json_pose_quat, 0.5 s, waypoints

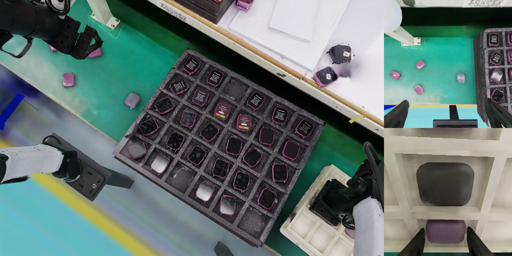R 315 -334 19, -2 1 -100, -100 7 2, 50. L 273 345 307, 48 1 -88, 0 -100 -1, 92. Camera 118 -42 825, 21 14 -97, 56 -83 0
{"right": {"position": [0.315, -0.334, 0.019], "rotation": [0.005, 0.682, -0.731, -0.010], "gripper": 0.050}, "left": {"position": [0.273, 0.345, 0.307], "rotation": [0.004, -0.969, 0.000, -0.249], "gripper": 0.092}}

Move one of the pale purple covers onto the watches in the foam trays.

{"right": {"gripper": 0.037}}
